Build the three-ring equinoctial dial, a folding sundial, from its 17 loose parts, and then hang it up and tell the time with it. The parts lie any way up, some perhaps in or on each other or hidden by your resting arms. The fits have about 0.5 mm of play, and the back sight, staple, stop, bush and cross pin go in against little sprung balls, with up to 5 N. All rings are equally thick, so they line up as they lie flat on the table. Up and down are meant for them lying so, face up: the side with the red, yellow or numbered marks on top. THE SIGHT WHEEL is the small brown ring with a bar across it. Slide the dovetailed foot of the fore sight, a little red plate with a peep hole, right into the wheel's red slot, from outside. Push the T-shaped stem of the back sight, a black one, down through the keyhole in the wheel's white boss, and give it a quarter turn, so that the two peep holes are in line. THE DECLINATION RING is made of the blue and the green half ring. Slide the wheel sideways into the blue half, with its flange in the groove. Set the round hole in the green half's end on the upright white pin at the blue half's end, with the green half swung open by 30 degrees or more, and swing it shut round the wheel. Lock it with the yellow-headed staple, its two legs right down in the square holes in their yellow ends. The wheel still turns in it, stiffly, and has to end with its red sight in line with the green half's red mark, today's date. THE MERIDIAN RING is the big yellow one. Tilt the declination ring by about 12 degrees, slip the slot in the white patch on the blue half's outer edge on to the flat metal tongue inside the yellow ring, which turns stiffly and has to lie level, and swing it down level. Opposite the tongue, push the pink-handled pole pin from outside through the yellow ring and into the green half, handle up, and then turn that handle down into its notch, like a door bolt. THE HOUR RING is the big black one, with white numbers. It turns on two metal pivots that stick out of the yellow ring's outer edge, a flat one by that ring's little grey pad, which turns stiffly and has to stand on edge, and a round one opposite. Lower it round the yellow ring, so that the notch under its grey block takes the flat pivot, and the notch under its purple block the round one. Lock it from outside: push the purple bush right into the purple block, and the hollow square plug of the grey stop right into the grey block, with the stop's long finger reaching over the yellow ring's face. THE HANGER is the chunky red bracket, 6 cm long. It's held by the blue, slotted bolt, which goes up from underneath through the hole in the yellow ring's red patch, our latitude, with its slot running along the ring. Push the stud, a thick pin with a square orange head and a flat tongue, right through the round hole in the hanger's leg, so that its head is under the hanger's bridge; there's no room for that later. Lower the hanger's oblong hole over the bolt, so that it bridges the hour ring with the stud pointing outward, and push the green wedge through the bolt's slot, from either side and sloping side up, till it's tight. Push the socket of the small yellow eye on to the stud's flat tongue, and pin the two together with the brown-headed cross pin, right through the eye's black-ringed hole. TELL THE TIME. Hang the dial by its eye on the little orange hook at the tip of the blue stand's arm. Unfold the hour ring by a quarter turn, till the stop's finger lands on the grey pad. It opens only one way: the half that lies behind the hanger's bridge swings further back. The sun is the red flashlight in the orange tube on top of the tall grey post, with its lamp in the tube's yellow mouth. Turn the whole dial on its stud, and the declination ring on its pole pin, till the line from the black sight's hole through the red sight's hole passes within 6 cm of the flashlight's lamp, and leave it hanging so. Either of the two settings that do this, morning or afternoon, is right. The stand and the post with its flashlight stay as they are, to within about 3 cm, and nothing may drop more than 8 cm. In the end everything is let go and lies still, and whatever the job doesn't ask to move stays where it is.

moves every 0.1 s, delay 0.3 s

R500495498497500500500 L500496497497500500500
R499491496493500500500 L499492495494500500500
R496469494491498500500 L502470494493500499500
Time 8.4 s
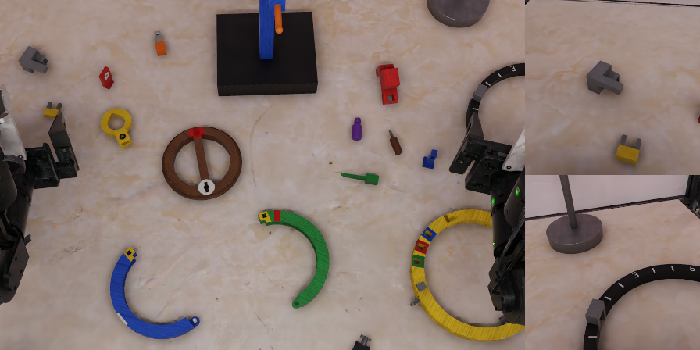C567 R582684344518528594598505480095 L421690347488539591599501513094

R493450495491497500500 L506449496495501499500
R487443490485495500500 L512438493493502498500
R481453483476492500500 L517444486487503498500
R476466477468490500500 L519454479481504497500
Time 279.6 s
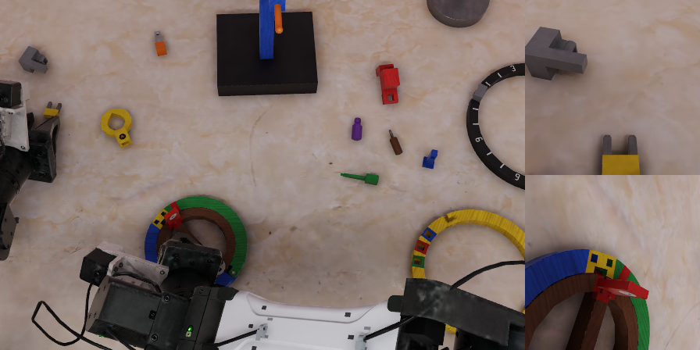C567 R474695306484567572528433569024 L420708357514547587599500484034

L504501506
L504501507
L504501507
L504501507
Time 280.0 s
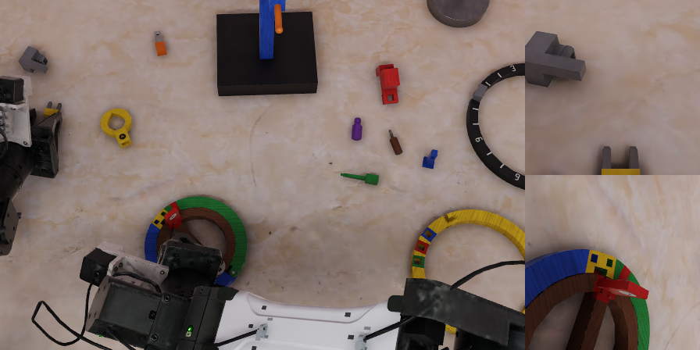C567 R474695306484567572528433569024 L421708359514547587599500484034

L504501504
L504499502
L503499501
L503499501
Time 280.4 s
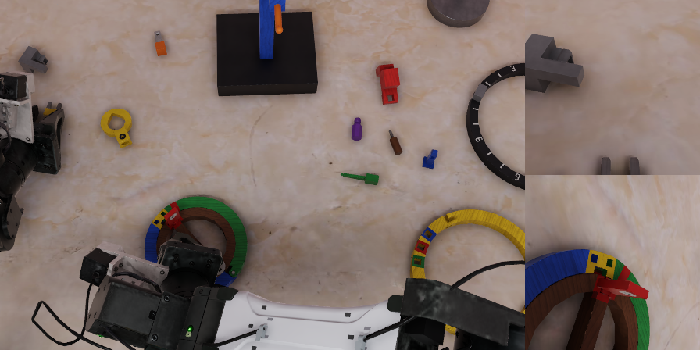C567 R474695306484567572528433569024 L421709361514547587599500484034

L503499501
L503499501
hold
hold
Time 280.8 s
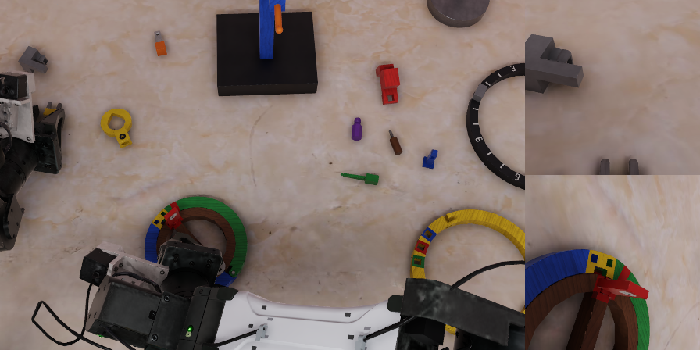C567 R474695306484567572528433569024 L421709361514546587599500484034

hold
hold
L500501499500501500475
L500501499500501500475
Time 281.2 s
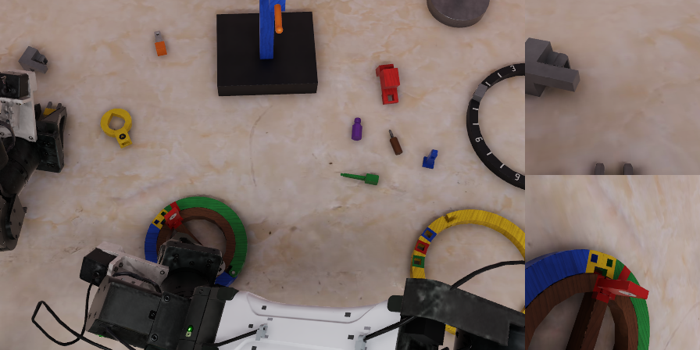C567 R474695306484567572528433569024 L422709361514546588599500484034

L500501500500501500487
L500501499500501500491
L500501499500501500491
L500501499500501500491
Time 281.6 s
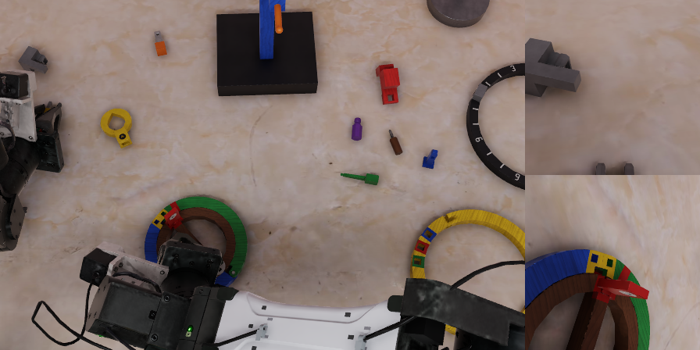C567 R474695306484568572528433569024 L422709361514546588599500485019

L501498498498501500490
L502494497497501499490
L503485496496501499490
L503475496496501498490
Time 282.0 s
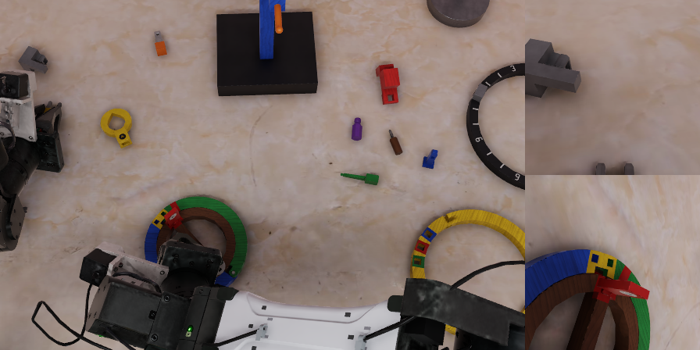C567 R474695306484568572528433569024 L422709361514545588599500485019

L507474493494500494490
L511481490491499490490
L516492485485498486490
L520497482481498483490
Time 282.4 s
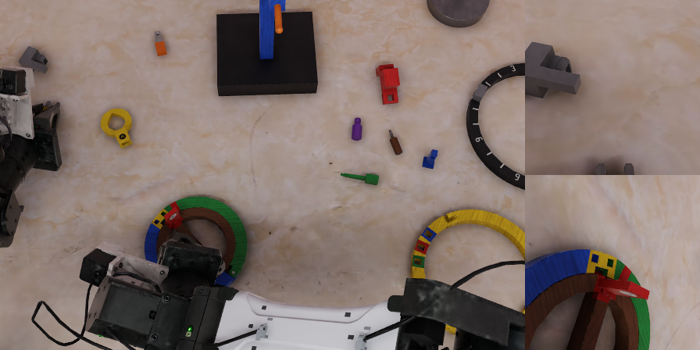C567 R474695306484568572528433569024 L422706361514548587599499485019

L522497480479497481490
L522495479478496481490
L523496477477495481490
L524497476476494482490
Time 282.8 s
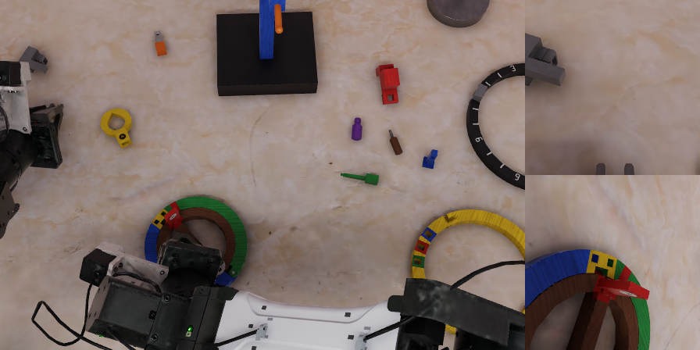C567 R474695306484568572528433569024 L425702357518556581598486488019

L524498474476493483490
L523497474475492484490
L522496473475491485490
L521494473475491486490
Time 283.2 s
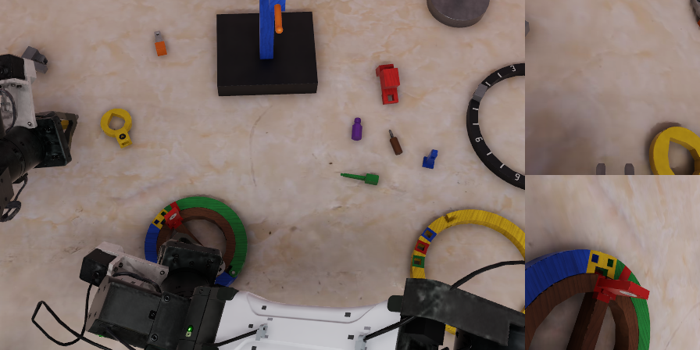C567 R474695306484568572528433569024 L432701352525568569595469497019

L521493472475490487490
L522493471474490488490
L522492471474489489490
L521492470474488490490
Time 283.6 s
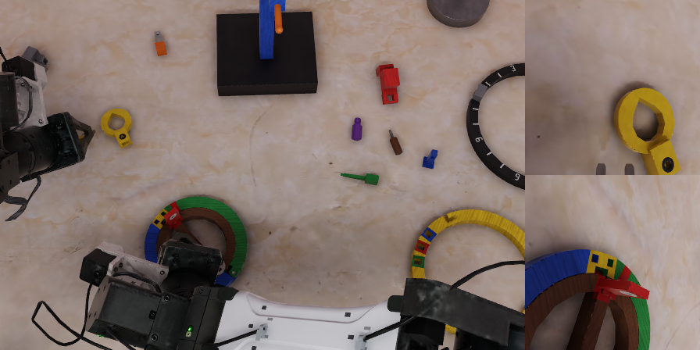C567 R474695306484568572528433569024 L437701347529577556591459510019

L520493469473488491490
L520495468472487492490
L520496467471487494490
L520499466469486496490
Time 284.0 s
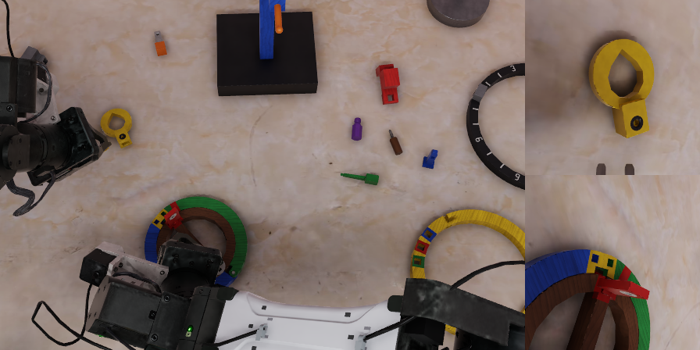C567 R474695306484568572528433569024 L444699342532585541585455528019

L519500464468486497490
L518499464469485499490
L517498463469485500490
L517497463469485501490
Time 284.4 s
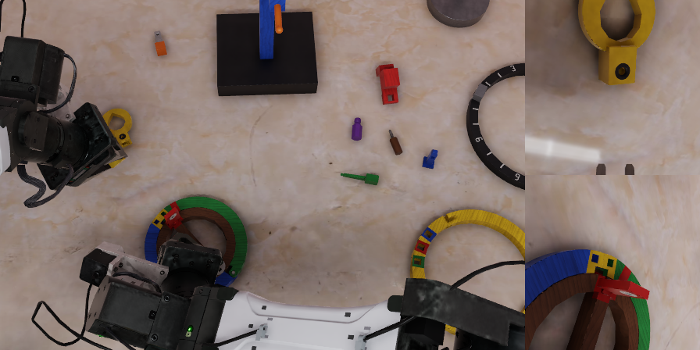C567 R474695306484568572528433569024 L452697336534591523577459548019

L517496463469485503490
L516495463470485505490
L515495465472486505490
L513495468474487506490
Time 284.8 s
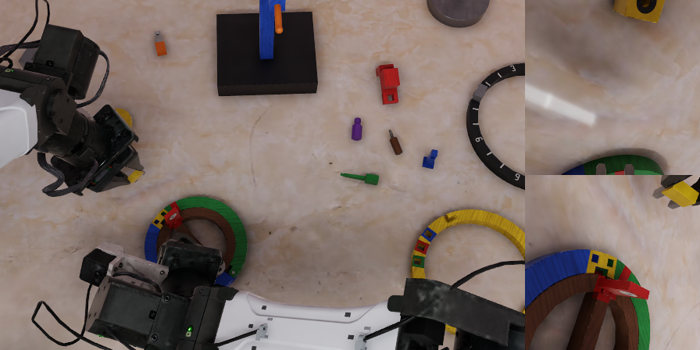C567 R474695306484568572528433569024 L458696331533594505571472565019

L507500472479490505490
L503504476483492504490
L499505478487495504490
L497505481490496503490
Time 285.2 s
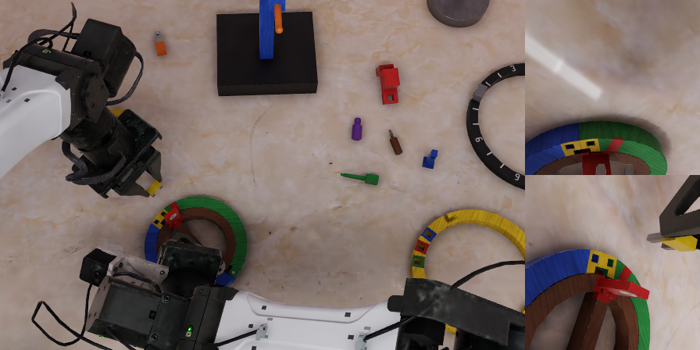C567 R474695306484568572528433569024 L464696326530595490564488576019

L497506482491498503490
L496507483492498502490
L496509483492499502490
L496510482492499502490
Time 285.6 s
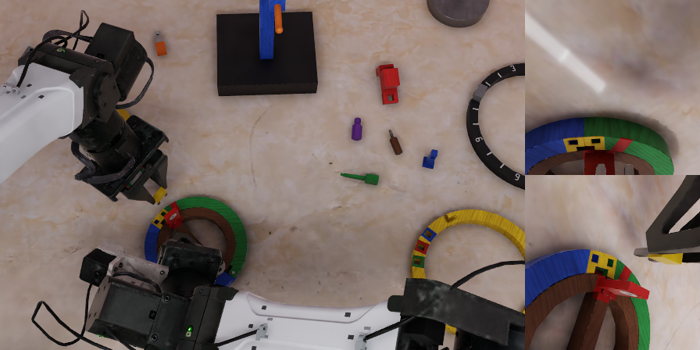C567 R474695306484568572528433569024 L465697324529595485560494580019

L496508483492499502490
L496505483492499502490
L497503484492499502490
L497502484493499502490
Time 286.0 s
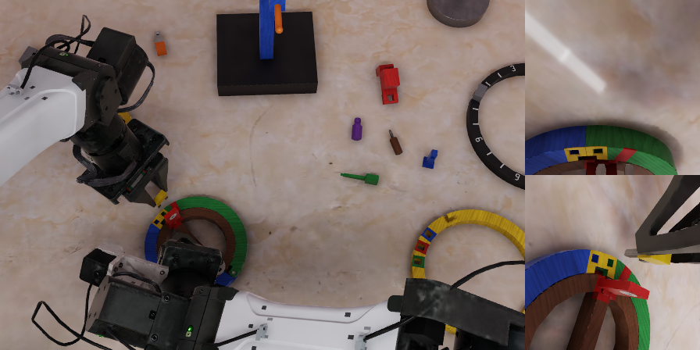C567 R474695306484568572528433569024 L465700324529595485560495580019

L496502484493499502490
L496501484493499502490
L497501485493499502490
L497500488494499502490
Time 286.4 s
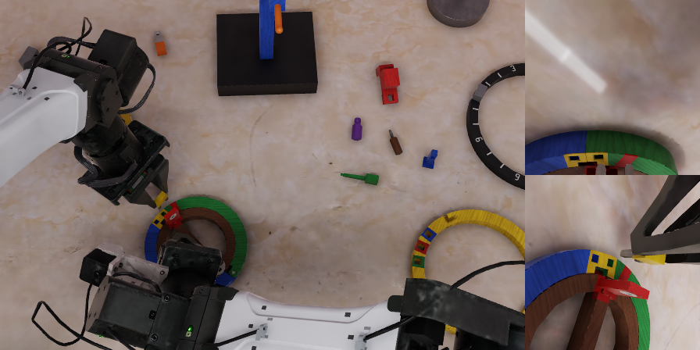C567 R474695306484568572528433569024 L465700324529594484560495580019

L498500491496500501490
L499500494
L499500497
hold
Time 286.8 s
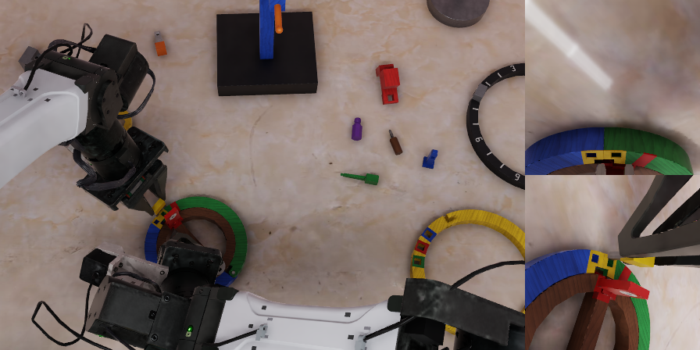C567 R474695306484568572528433569024 L465701321527594480559500581019

hold
hold
hold
L501501501
